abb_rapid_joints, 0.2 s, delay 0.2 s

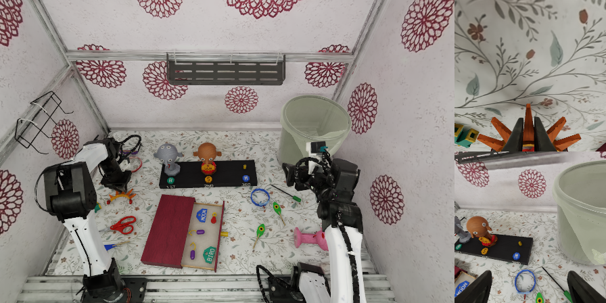R joints -13 50 52 -29 -29 -3, 300 -290 297, 88 29 -38, 25 -96 -16, 80. L joints 10 121 91 -66 0 11, 363 369 38, -11 -3 -99, -2 -100 3, 10. Camera -134 -58 887, 64 -1 -77, -1 -100 1
T_ROB_R: MoveAbsJ [-13.3,50.2,51.8,-28.7,-29.1,-2.7], vmax, fine, tool0;
T_ROB_R: g_MoveTo 80.2;
T_ROB_L: MoveAbsJ [10.4,121.3,90.6,-66.4,0.2,11.3], vmax, fine, tool0;
T_ROB_L: g_MoveTo 10.3;

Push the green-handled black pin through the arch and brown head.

T_ROB_R: MoveAbsJ [-11.0,51.2,53.7,-32.8,-21.3,11.9], vmax, fine, tool0;
T_ROB_R: g_MoveTo 79.6;
T_ROB_L: MoveAbsJ [8.5,112.3,97.5,-75.9,0.6,8.9], vmax, fine, tool0;
T_ROB_L: g_MoveTo 0.0;
